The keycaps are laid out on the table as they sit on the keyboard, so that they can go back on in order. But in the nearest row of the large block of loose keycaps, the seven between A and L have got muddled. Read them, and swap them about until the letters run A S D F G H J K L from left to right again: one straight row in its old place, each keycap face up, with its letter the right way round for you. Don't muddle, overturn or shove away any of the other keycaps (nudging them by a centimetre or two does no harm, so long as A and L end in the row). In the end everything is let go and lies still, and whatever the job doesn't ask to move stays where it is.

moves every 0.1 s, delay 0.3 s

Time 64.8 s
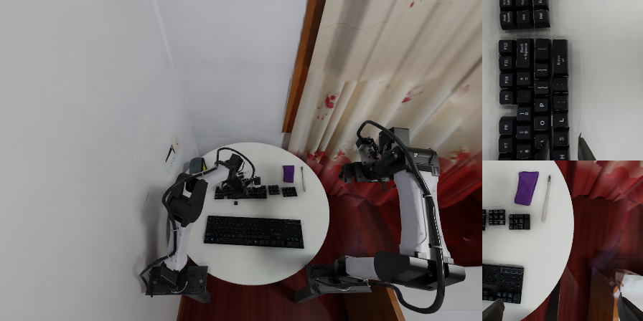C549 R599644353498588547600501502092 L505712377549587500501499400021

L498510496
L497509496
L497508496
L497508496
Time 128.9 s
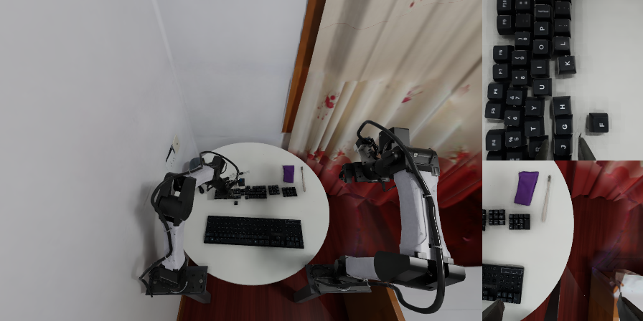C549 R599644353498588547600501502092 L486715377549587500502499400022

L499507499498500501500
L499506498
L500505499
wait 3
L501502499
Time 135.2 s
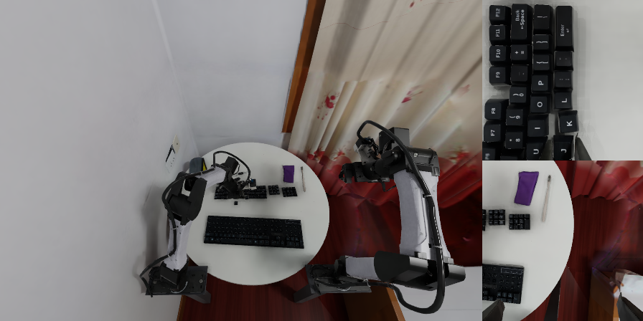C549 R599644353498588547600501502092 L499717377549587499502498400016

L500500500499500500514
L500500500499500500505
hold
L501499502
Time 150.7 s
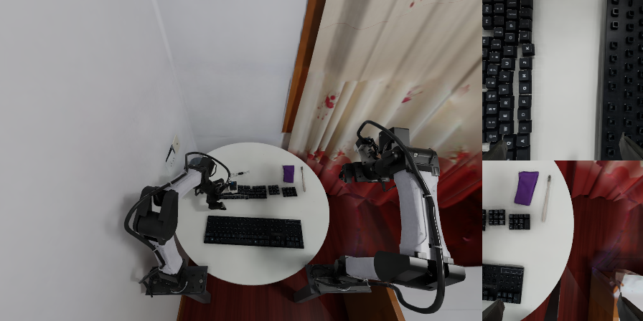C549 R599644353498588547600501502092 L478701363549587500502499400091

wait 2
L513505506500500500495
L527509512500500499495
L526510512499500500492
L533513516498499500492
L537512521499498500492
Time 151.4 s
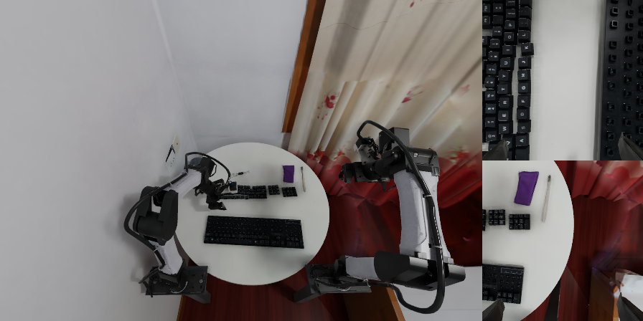C549 R599644353498588547600501502092 L479701363549587500501500400087

L533510520500498499492
L534511518499498499492
L535512520499498500492
L534511519500498500492
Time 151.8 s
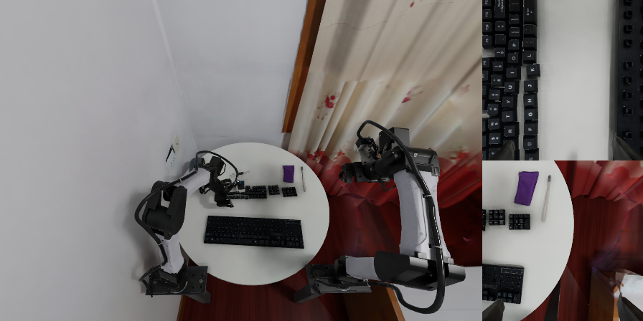C549 R599644353498588547600501502092 L489705367549587499500499400075

L531512516500498500492
L527511515500497500492
L527510515500498499492
L524510513499498500492
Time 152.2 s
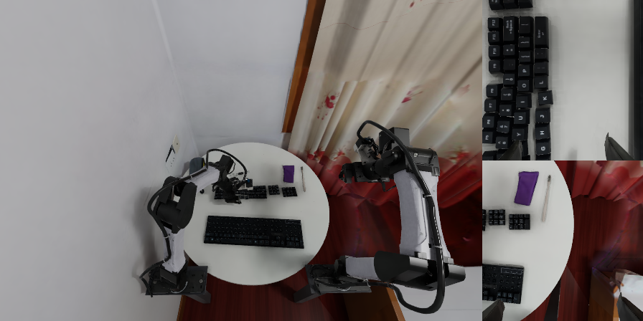C549 R599644353498588547600501502092 L496708371549587499500499400063

L522509512499498500492
L517507510500498500492
L513510507500499500492
L511512506500499499492
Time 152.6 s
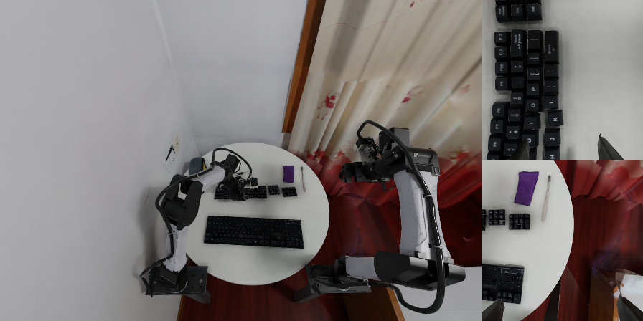C549 R599644353498588547600501502092 L502709375549587500501499400051

L510515506499499500492
L509517503498499500492
L508518502498499500492
L508515502499499500492
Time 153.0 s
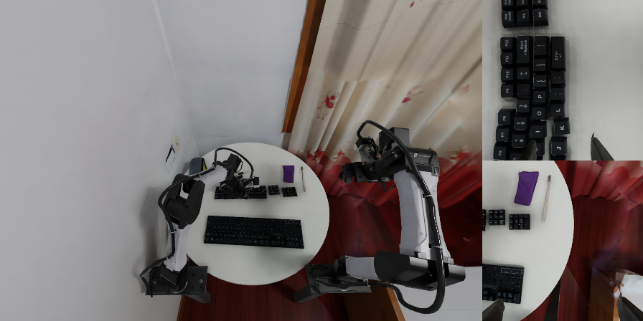C549 R599644353498588547600501502092 L503710376549587501501500400039

L507514499498500500492
L506514498497500501492
L505514497497500501494
L505514497497500501500
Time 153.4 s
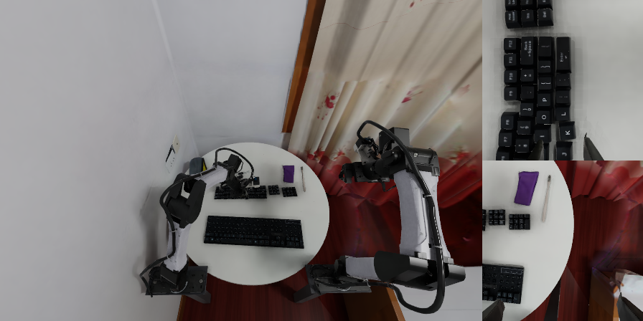C549 R599644353498588547600501502092 L504711377550587502502502400028

L505514497497500501500
L505511498
L504505500
L503500502
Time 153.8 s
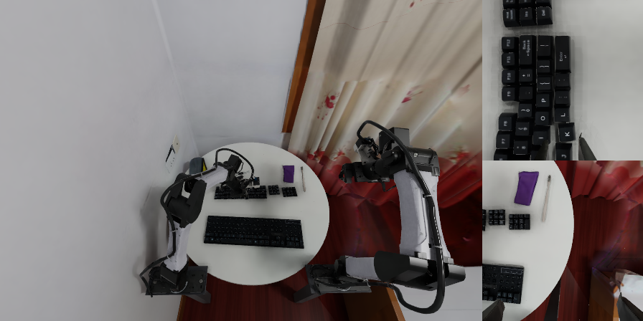C549 R599644353498588547600501502092 L504713376549587501501500400022

L503498503
L502498503
L502498502
L502497502
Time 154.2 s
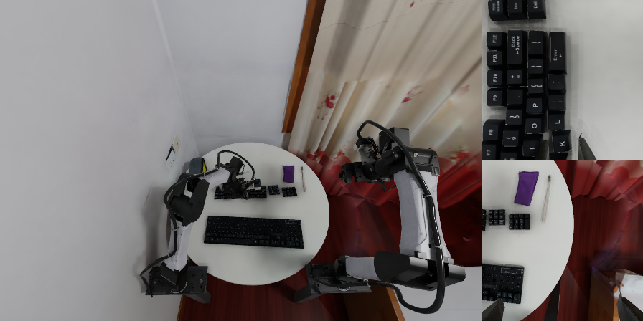C549 R599644353498588547600501502092 L504715376549587499502498400022

L502497503
L501497502
hold
hold
hold
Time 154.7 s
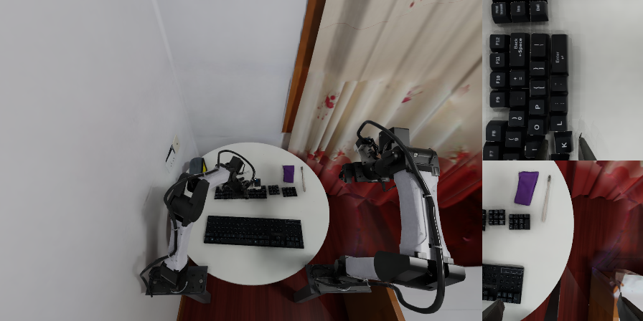C549 R599644353498588547600501502092 L505715376549587500502499400022

L500503499
L499506499499500501500
L499509497498500501500
L498508497
L499505498
L499502498
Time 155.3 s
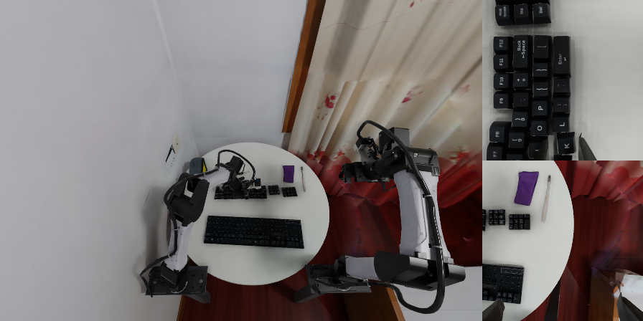C549 R599644353498588547600501502092 L505716376549587500502499400022

L499502498
L499502498
L499502498
L499502498
L499502498
L499502498
L499502498
L499502498
L499502498
L499502499
L499503498
L499504498498500501500
L499504498
L499503498
hold
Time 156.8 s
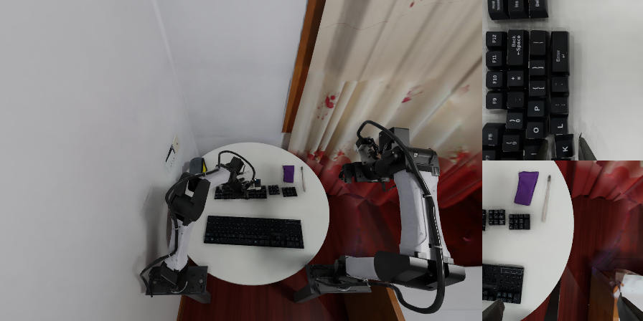C549 R599644353498588547600501502092 L505717376549587499502498400022

hold
hold
L500498500
L501498501
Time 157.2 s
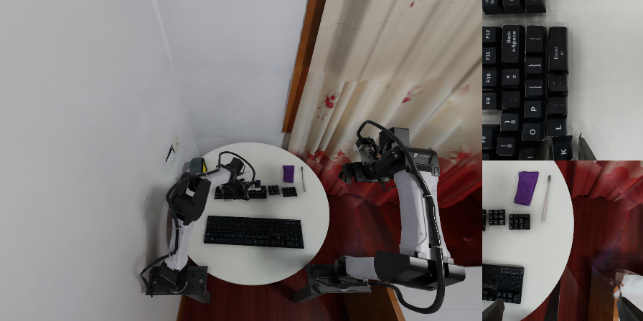C549 R599644353498588547600501502092 L505718376548588498502497400022

L501498501
L501498502
L501498502
L501498502
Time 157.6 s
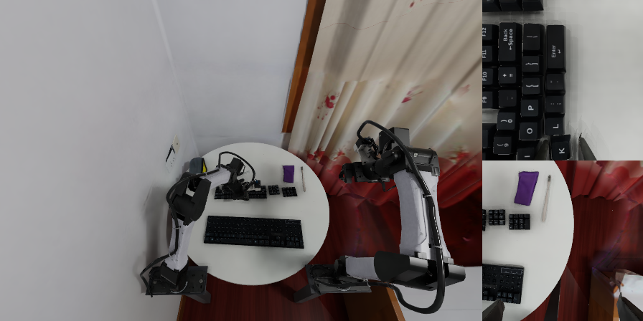C549 R599644353498588547600501502092 L504718375548588497502496400022

L501498502
L501498502
L501498502501500499495
L501498502501500499495
L501498502501500499492
L501498502501500499492
L501498501501500499494
L501498501501500499495
L500498501501500500495
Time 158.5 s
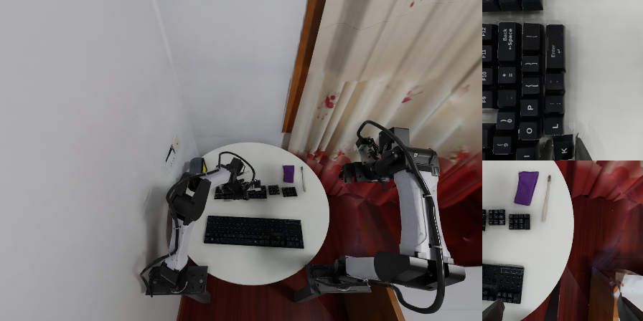C549 R599644353498588547600501502092 L504718375548588497502496400017

L500499500500500500506
hold
L502488503503500499500
L503478506505500497500
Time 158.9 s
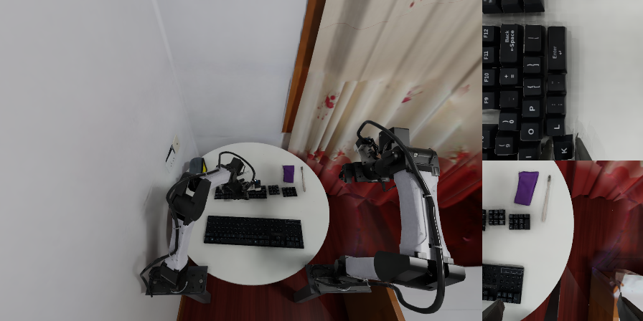C549 R599644353498588547600501502092 L505718376548588498502496400017

L504472507506500496500
L505467508508500496500
L504469508507500496500
L503475506506500497500
L501481505504500498500
L499483504502500499500
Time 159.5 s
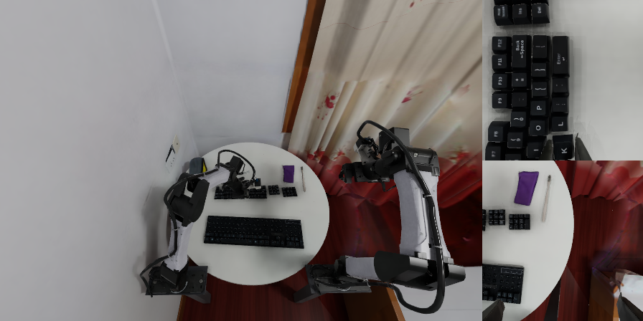C549 R599644353498588547600501502092 L505713377550587501502500400017

L496488504501500500500
L494493504500500500500
L495497503
L495500503
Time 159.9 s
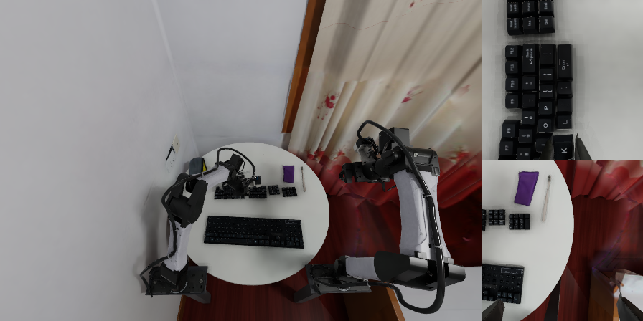C549 R599644353498588547600501502092 L506711377550586502502501400017

L495503503
L496506502
L496509502
L495513500
L493513498
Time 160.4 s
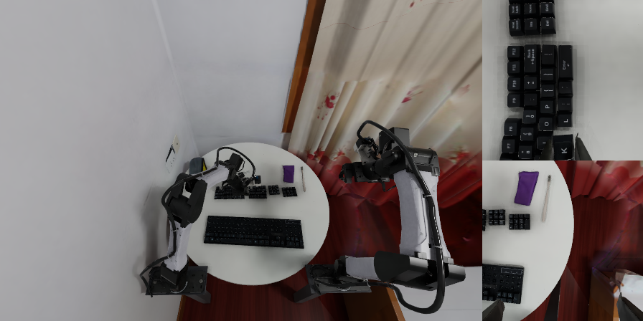C549 R599644353498588547600501502092 L506710378551586502502502400017

L492514496497500502500
L492514495496500503500
L492514495497500503500
L492514496497500503500
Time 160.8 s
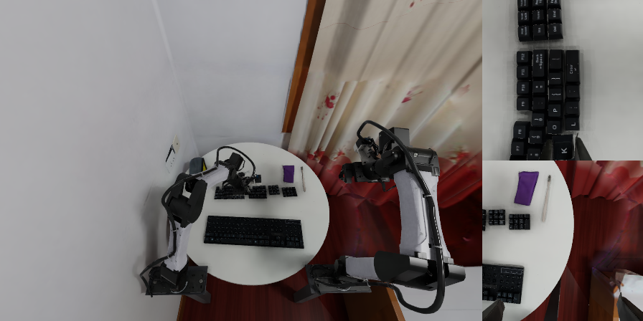C549 R599644353498588547600501502092 L506710379552585504502504400017

L492514496497500503500
L492513496497500502500
L493510496497500502500
L496506497
L499502498
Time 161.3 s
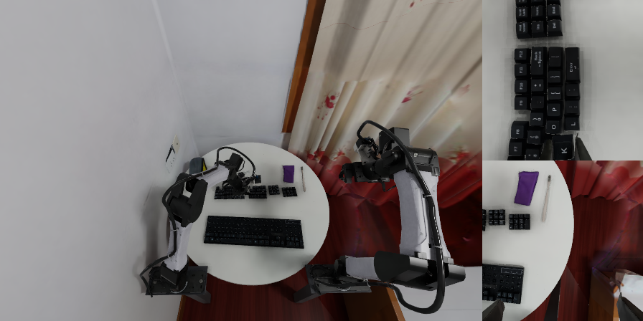C549 R599644353498588547600501502092 L505712379551586503502502400017

hold
hold
L499504498
L499507497499500501500
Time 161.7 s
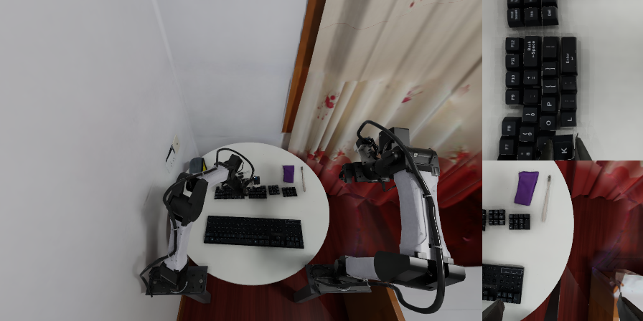C549 R599644353498588547600501502092 L504713378550586502502501400017

L499508498498500501500
L500508500
L500508499498500501500
L500508499
L501505500
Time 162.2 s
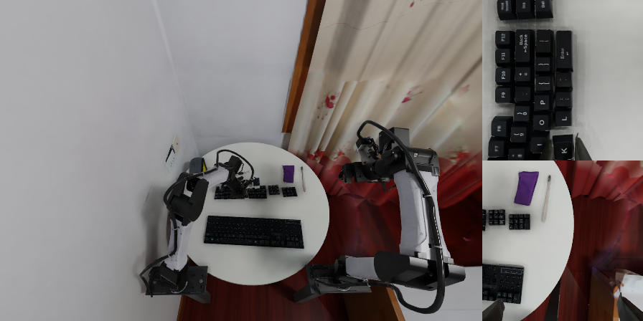C549 R599644353498588547600501502092 L504716377549587499502498400017

L501502501
hold
L502500501
L502500501
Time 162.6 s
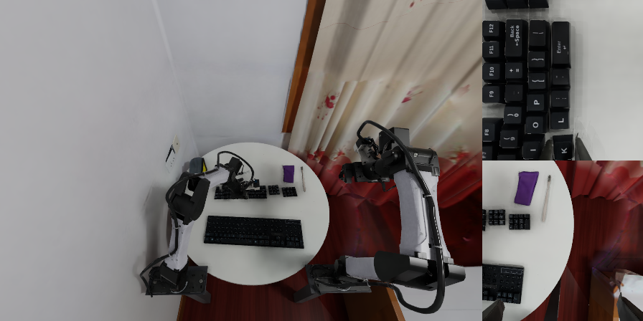C549 R599644353498588547600501502092 L503718376549587498502497400017

hold
hold
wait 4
L500500500499500500514
L500500500499500500505
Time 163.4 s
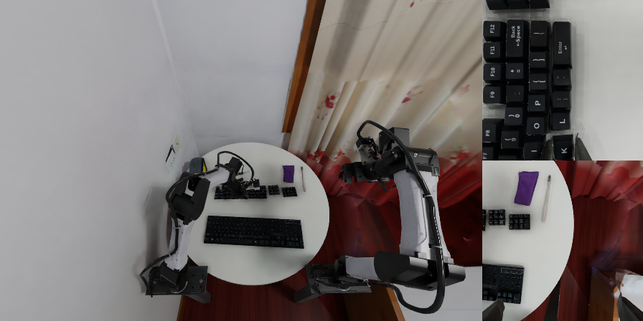C549 R599644353498588547600501502092 L504718377549587498502497400017

hold
L501498501
L501497501
L501497501
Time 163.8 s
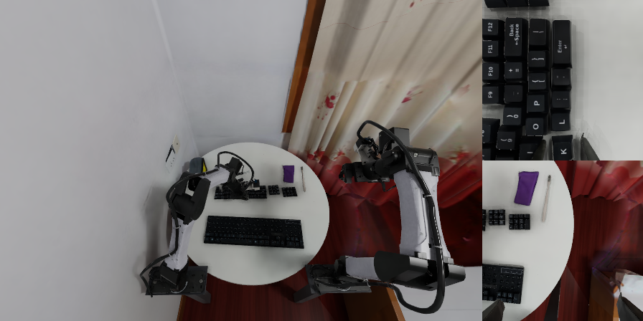C549 R599644353498588547600501502092 L504719377548587498502496400022

L502497502
L502497502
L502497503
L503488505503500498500
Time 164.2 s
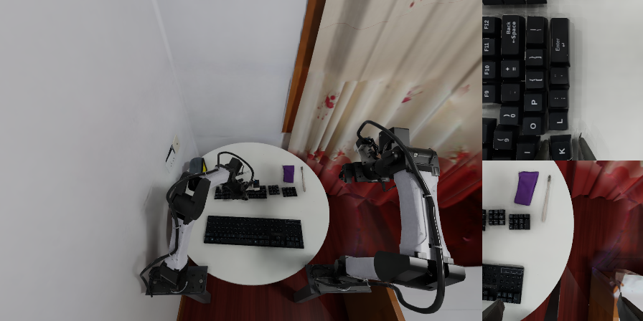C549 R599644353498588547600501502092 L503719376548588497502496400022

L504479508506500497500
L504473508507500497500
L505465509509500496500
L505459510510500495500
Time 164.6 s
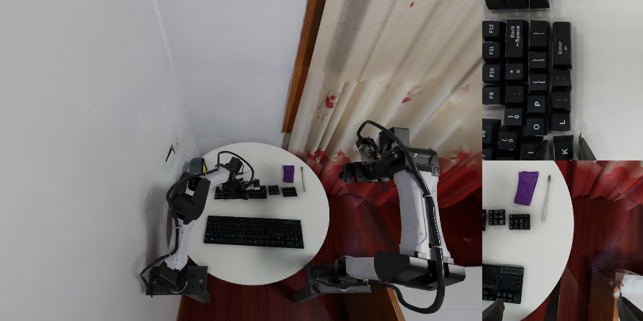C549 R599644353498588547600501502092 L504718377549587497502496400022

L505455510511500495500
L499459506509500496500
L494464501507500497500
L481467493505500498528
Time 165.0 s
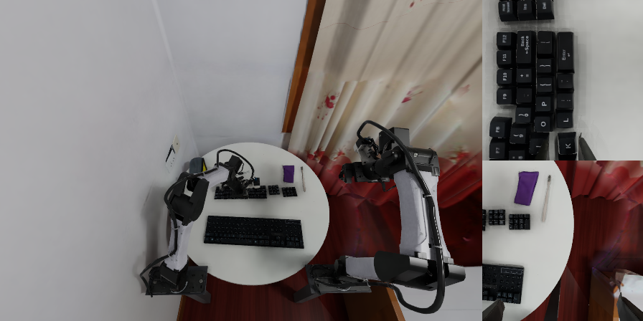C549 R599644353498588547600501502092 L504713378551586501502501400022

L469470487504500499528
L463475483502500499514
L462482480501501500500
L464488477500501501500
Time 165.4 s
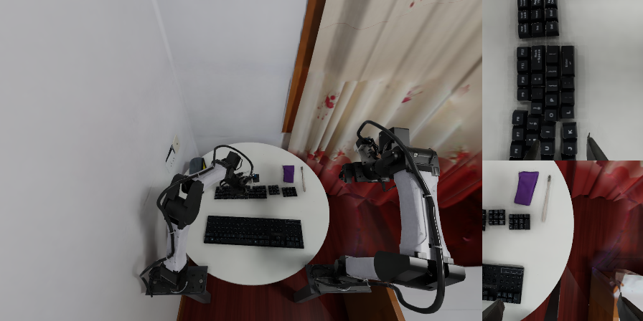C549 R599644353498588547600501502092 L501705377552585504502504400049

L465491477
L476492484
L480494486501502500540
L482497485499502501540
